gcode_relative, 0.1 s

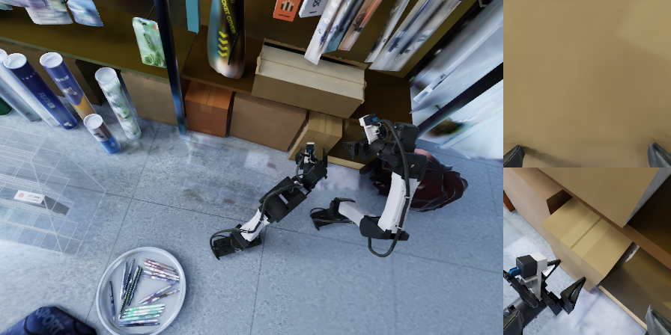R 200 -237 396, 74 11 -66, 21 -97 8, 91. L 285 -189 161, 84 -52 -17, -42 -81 40, 92. Camera -118 380 1186, 34 -24 -91, -29 -95 15

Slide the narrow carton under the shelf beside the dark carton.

T1 G91 G1 X0.0 Y0.0 Z0.0 A0.0 B0.0 C0.0 S91.8
T2 G91 G1 X3.7 Y-2.0 Z-0.3 A-0.1 B-0.2 C0.2 S91.8
